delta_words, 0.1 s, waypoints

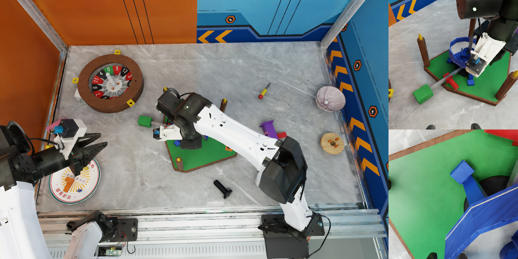R -10 735 243, -1 100 3, -3 -3 100, 15. L -243 565 186, 70 45 56, 63 -2 -77, 27. Camera 837, 0 93 36, 100 0 0

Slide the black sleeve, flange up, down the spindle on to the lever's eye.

R right 2 up 11 away 1 tipaway 0 close 1 L right 13 down 5 away 3 tipnear 2 cw 4 tipleft 2 open 1
